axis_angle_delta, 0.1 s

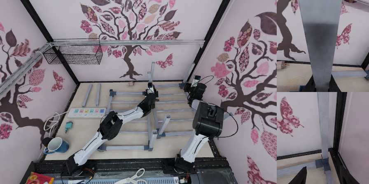R 545 -490 183, 98 -14 -17, -16 -99 -5, 58. L 517 -176 181, 99 -13 5, -14 -97 19, 20. Camera -57 -61 798, 64 -1 -77, -2 -100 -1

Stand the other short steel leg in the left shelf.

right position: 0.0 0.0 0.0; rotation: -0.70 0.53 0.48 0.1; gripper: 5.8
left position: 2.8 2.7 0.5; rotation: -0.14 -0.18 0.97 5.3; gripper: 0.0
